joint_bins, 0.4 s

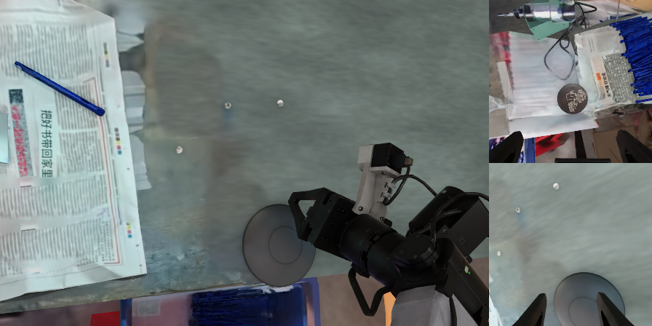R joints -40 129 110 -57 -22 -25, 422 -510 81, 41 17 -89, -16 -95 -25, 53. L joints 13 77 99 -85 6 11, 276 295 309, 45 0 -90, 0 -100 0, 92. Camera 333 -144 715, 19 -38 -91, 10 -91 40

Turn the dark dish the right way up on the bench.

147 156 167 116 161 107 145 128 128 128 128 128 128 255
